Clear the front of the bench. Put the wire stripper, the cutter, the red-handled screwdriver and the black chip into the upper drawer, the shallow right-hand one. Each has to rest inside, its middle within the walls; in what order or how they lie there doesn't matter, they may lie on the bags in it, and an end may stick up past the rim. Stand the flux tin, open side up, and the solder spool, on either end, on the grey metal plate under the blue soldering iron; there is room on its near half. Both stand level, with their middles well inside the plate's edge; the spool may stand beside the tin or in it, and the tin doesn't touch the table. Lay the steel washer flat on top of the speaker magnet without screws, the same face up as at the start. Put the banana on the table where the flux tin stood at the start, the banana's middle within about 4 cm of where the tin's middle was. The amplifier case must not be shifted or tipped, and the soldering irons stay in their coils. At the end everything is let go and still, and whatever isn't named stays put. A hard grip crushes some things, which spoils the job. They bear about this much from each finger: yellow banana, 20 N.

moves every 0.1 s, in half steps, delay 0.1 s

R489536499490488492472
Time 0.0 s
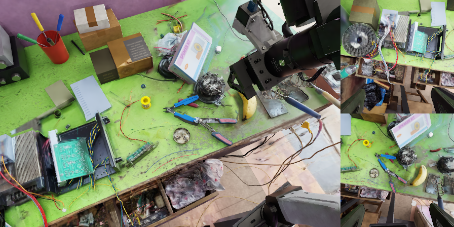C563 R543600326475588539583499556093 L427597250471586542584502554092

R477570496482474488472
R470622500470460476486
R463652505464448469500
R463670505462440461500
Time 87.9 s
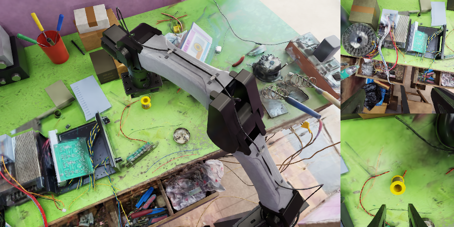C563 R482654346496599516596499530033 L427597249471586542584502554092

hold
hold
hold
hold
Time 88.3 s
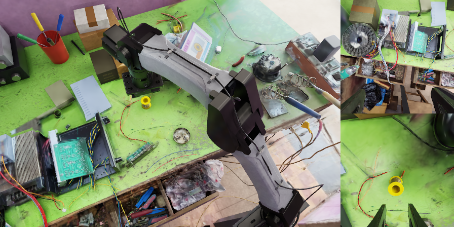C563 R483654347496599516596499529033 L427597249471586542584502554092

hold
R496522503500500500521
R494546503500500500521
R495562504500500500510
R498566499
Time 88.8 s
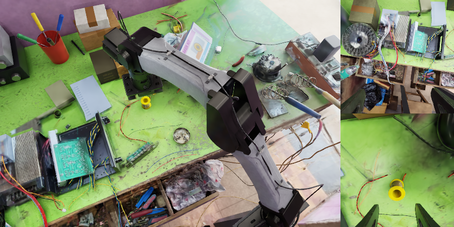C563 R482659347495598517596500529053 L427597249471586542584502554092

R501556498
R501546498
R501530498
R498516499
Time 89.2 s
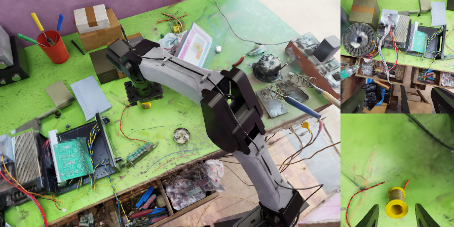C563 R483666347496599516596499529053 L427597249471586542584502554092

R498508499
R496506503
R497506501
R496506503
R497506501
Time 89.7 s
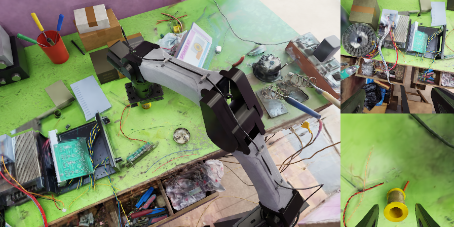C563 R483667347496599516596499529053 L427597249471586542584502554092

R498506499
hold
hold
hold
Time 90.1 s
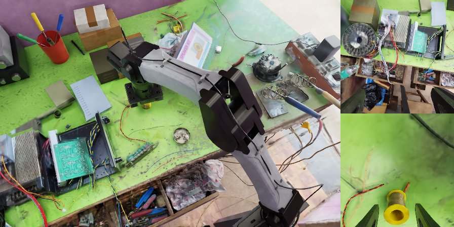C563 R482668347496599516596499529053 L427597249471586542584502554092

hold
R500500500500500500495
R500500500500500500495
R500500500500500500490
R500500500500500500490
R500500500500500500490
